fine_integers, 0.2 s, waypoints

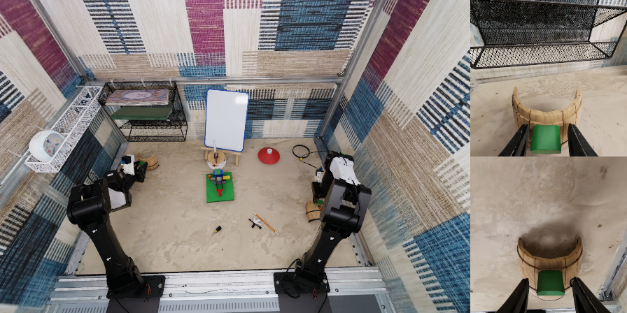R 299 -440 66, -16 2 -99, -9 -100 0, 42. L 518 397 78, 96 -24 -15, -24 -97 -1, 41. Camera -107 -65 902, 62 -1 -78, -2 -100 -1
29855,-44027,6587,-31186,1440,2544,4177,51814,39700,7829,22565,-2945,19416,4084

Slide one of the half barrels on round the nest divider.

29668,-44008,5534,-31164,1465,2566,4182,51808,39890,7237,22822,-2713,19129,0
